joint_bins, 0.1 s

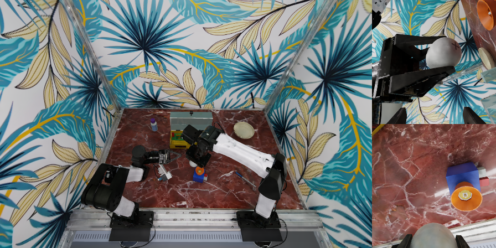R joints 54 105 101 -76 -2 86, 221 6 180, 5 17 -98, -52 -84 -17, 44. L joints -12 88 21 76 73 110, 242 81 203, 7 -100 5, 48 -1 -88, 58. Camera -106 55 889, 62 -1 -78, 0 -100 1

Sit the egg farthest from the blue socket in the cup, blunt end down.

134 129 127 126 141 133 111 128 128 128 128 128 128 161
